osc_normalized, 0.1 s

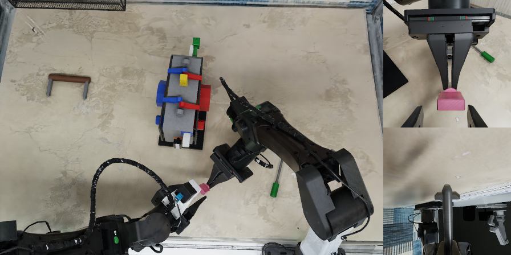R 180 -65 86, -54 57 -62, -75 -66 5, 6. L 151 -22 111, 60 -69 -42, -75 -66 2, 41. Camera 33 -11 1002, 30 0 -95, 3 -100 1

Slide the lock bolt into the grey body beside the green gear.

[0.000, 0.000, 0.000, 0.000, 0.000, 0.000, 1.00, 0.013, -0.010, -0.010, 0.006, 0.001, 0.001, 0.15]
